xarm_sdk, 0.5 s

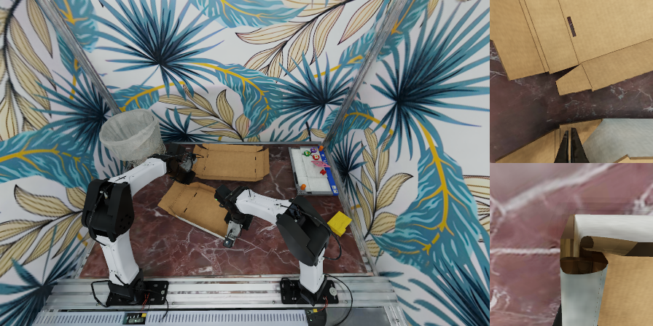R 234 -52 24, 0 -2 -100, 40 91 -2, 8. L 446 193 53, 28 -18 -94, -39 -92 6, 0. Camera -38 -64 798, 62 -1 -78, -1 -100 1
right.set_servo_cartesian([233.8, -52.5, 23.8, -179.1, 0.2, 156.2])
right.set_gripper_position(76)
left.set_servo_cartesian([446.2, 193.2, 52.8, 176.5, -19.1, -21.6])
left.set_gripper_position(0)

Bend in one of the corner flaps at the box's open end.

right.set_servo_cartesian([233.9, -52.5, 23.8, -179.1, 0.3, 156.2])
right.set_gripper_position(0)
left.set_servo_cartesian([402.8, 188.6, 47.3, 176.2, -19.3, -22.5])
